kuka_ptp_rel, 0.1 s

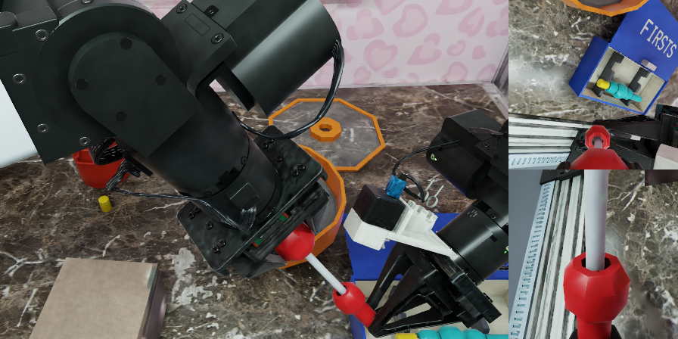R joints 19 77 51 -68 -53 -65, 139 -116 146, -31 74 -59, 91 6 -40, 16. L joints -61 89 91 -63 4 -92, 170 -26 239, 17 -46 -87, 45 -75 48, 35. Camera -56 19 543, 71 -4 -70, -6 -100 0

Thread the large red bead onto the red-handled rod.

R: GRIP(0.0)
L: PTP_REL {A1 -0.28, A2 0.17, A3 -0.33, A4 0.52, A5 -0.14, A6 -0.25}
L: GRIP(23.3)
